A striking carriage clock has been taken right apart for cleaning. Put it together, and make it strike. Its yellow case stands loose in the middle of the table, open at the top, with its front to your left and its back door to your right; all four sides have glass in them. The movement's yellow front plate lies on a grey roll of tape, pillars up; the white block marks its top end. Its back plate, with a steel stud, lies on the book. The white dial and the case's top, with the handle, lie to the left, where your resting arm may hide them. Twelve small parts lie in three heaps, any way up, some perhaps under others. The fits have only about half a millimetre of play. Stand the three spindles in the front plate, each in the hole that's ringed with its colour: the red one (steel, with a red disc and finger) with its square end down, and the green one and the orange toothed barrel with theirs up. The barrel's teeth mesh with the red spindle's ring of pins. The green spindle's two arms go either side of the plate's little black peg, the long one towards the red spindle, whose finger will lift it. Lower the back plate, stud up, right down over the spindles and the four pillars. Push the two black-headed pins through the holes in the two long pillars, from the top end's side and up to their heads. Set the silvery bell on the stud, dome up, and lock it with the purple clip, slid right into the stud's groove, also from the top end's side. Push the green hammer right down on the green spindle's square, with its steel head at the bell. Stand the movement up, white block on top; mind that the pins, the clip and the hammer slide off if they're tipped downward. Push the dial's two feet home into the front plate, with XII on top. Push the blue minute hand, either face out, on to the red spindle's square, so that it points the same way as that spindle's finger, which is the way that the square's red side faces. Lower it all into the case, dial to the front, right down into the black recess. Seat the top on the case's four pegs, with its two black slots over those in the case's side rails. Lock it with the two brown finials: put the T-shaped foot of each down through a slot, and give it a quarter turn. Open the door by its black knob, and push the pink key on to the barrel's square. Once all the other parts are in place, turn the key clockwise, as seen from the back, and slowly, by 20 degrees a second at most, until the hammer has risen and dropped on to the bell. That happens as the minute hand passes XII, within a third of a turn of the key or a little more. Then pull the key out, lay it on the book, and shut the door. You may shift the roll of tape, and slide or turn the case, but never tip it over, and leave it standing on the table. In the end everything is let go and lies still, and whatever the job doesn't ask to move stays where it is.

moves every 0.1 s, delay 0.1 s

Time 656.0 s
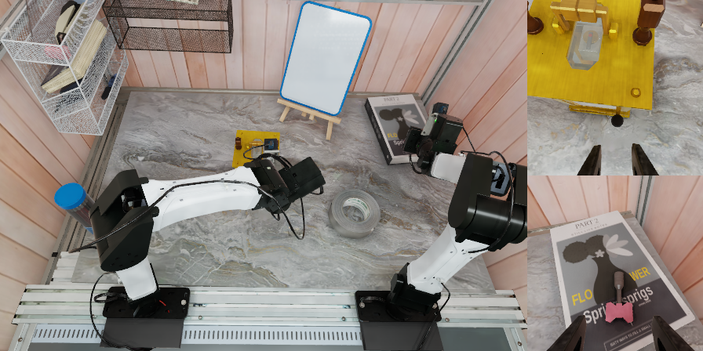C557 R623681405524552582596501472052 L509671355495576565600500508025

done
